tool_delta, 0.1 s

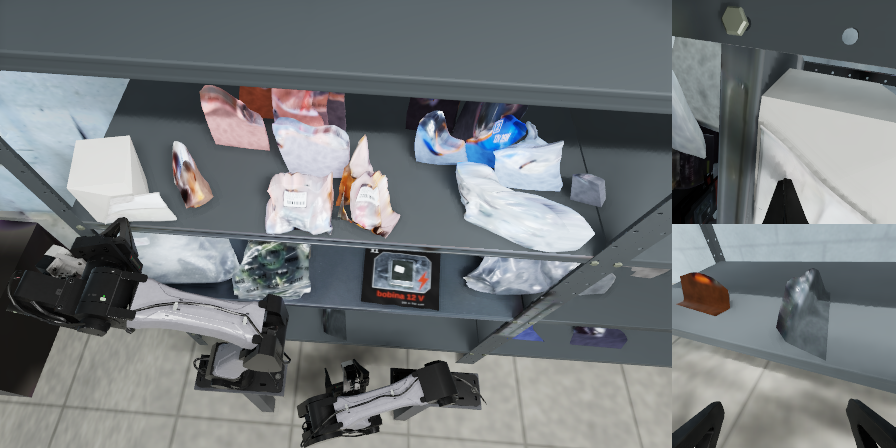R 42 1380 272, -31 32 90, 95 10 30, 91. L -362 653 368, -8 21 98, -15 -97 19, 0. Camera 1444, 2 87 50, 100 -2 0

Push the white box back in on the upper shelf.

R500500500500500500501 L497503513502490502500
